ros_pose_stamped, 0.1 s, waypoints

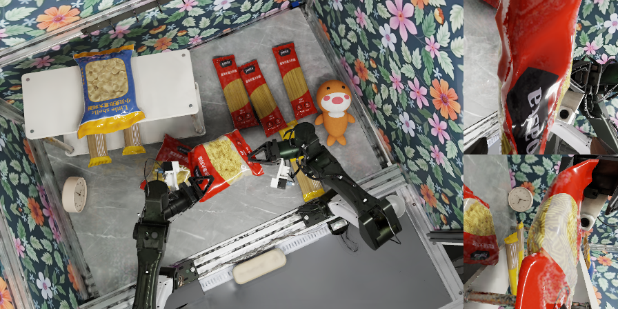R 237 -101 256, 19 97 -12, 2 12 99, 18. L 217 57 292, 18 -87 -45, 5 -45 89, 80. Camera 51 44 1524, 17 -7 -98, -41 -91 0
right_pose: {position: {x: 0.2372, y: -0.1012, z: 0.2561}, orientation: {x: 0.071, y: 0.744, z: 0.661, w: 0.067}}
right_gripper: {position: 0.0177}
left_pose: {position: {x: 0.2170, y: 0.0573, z: 0.2922}, orientation: {x: 0.849, y: 0.068, z: 0.065, w: 0.520}}
left_gripper: {position: 0.0798}

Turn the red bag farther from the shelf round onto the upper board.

right_pose: {position: {x: 0.2373, y: -0.1012, z: 0.2559}, orientation: {x: 0.068, y: 0.746, z: 0.660, w: 0.067}}
right_gripper: {position: 0.0112}
left_pose: {position: {x: 0.2257, y: 0.0570, z: 0.2829}, orientation: {x: 0.852, y: 0.075, z: 0.082, w: 0.512}}
left_gripper: {position: 0.0625}
